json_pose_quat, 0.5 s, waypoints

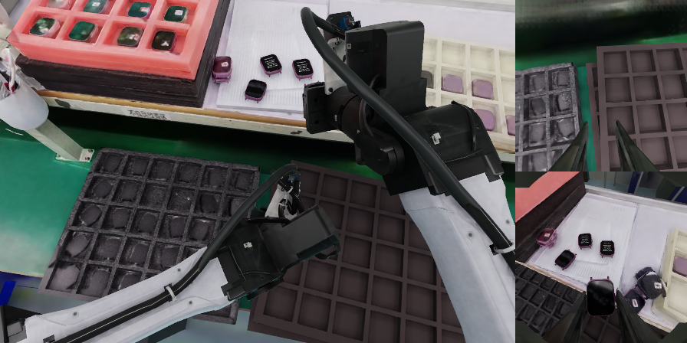R 485 -80 323, 72 28 -64, 36 -93 0, 39. L 316 -47 146, 56 -10 -82, -16 -99 1, 33. Camera 170 -23 699, 40 6 -92, 14 -99 0
{"right": {"position": [0.485, -0.080, 0.323], "rotation": [0.078, -0.889, -0.167, -0.418], "gripper": 0.039}, "left": {"position": [0.316, -0.047, 0.146], "rotation": [0.029, 0.952, -0.073, 0.295], "gripper": 0.033}}

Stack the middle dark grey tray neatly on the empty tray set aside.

{"right": {"position": [0.519, -0.063, 0.291], "rotation": [0.063, -0.909, -0.147, -0.386], "gripper": 0.000}, "left": {"position": [0.302, -0.100, 0.125], "rotation": [0.015, 0.952, -0.053, 0.300], "gripper": 0.032}}
